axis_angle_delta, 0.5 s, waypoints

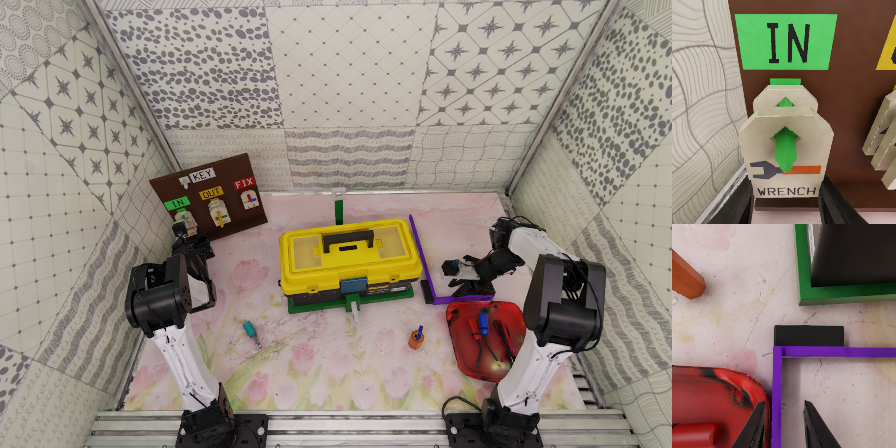R 321 -279 65, -6 54 -84, 100 8 -2, 28. L 493 483 96, 91 40 -11, 40 -91 0, 45. Camera -107 29 895, 62 2 -78, 0 -100 -2

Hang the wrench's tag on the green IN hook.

right rotation: 0.24 0.97 0.03 0.1; gripper: 2.8
left position: 1.6 0.7 -0.1; rotation: -0.57 0.78 0.26 0.3; gripper: 0.0
